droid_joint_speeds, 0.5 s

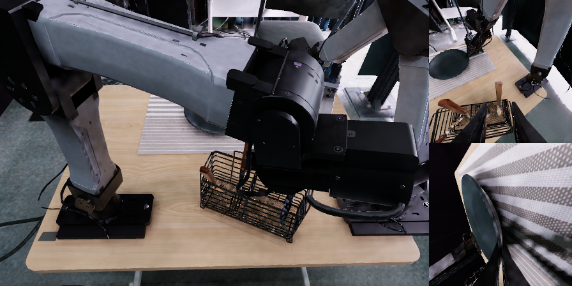R joints 22 114 60 -13 -46 32, 323 -48 29, -1 78 -63, -1 -63 -78, 6. L joints -111 99 91 -68 -50 -76, -9 -72 236, 66 -43 -61, -51 -86 6, 40. Camera -284 80 552, 67 -1 -75, -1 -100 1

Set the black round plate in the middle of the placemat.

[0.00, 0.00, 0.00, 0.00, 0.00, 0.00, 1.00, 0.11, -0.01, -0.24, 0.35, 0.07, 0.16, 0.58]
